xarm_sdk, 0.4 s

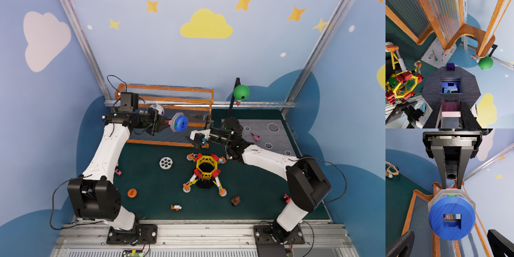R 358 72 293, 40 92 -3, 55 -21 81, 92. L 371 164 310, 43 -75 -50, 56 -22 80, 24. Camera -138 74 882, 64 -2 -77, 0 -100 2
right.set_servo_cartesian([358.4, 71.6, 292.6, 92.4, -36.2, 155.0])
right.set_gripper_position(841)
left.set_servo_cartesian([371.4, 164.2, 309.8, 122.3, 19.0, 41.4])
left.set_gripper_position(217)

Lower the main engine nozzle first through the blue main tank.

right.set_servo_cartesian([353.4, 54.8, 291.6, 92.3, -35.9, 154.5])
right.set_gripper_position(850)
left.set_gripper_position(89)
